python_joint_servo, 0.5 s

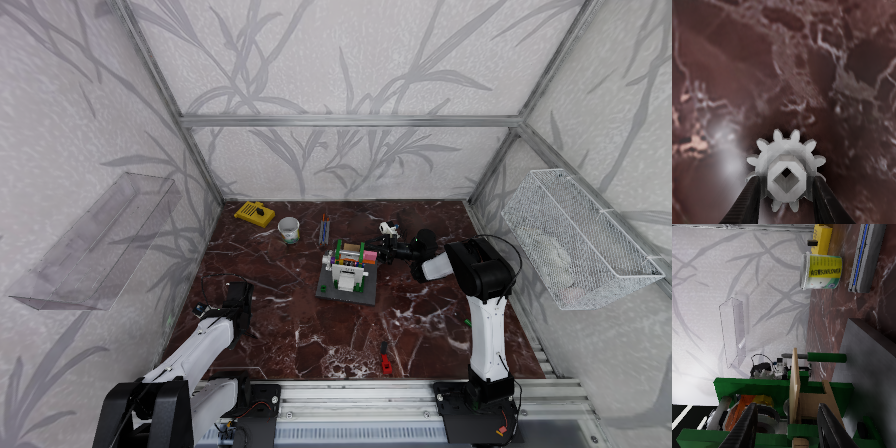R joints 12 132 59 75 -70 90, 416 -55 114, 14 99 1, 4 1 -100, 43. L joints 2 66 22 -33 -26 -65, 179 381 22, 19 44 -88, 93 -36 2, 37. Camera -51 61 800, 64 -1 -77, -1 -100 0
right.servo_j([0.215, 2.304, 1.034, 1.307, -1.224, 1.575])
right.gripper.move(0.043)
left.servo_j([0.030, 1.153, 0.381, -0.579, -0.451, -1.137])
left.gripper.move(0.037)

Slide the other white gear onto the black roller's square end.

right.gripper.move(0.044)
left.servo_j([0.051, 1.177, 0.381, -0.548, -0.477, -1.104])
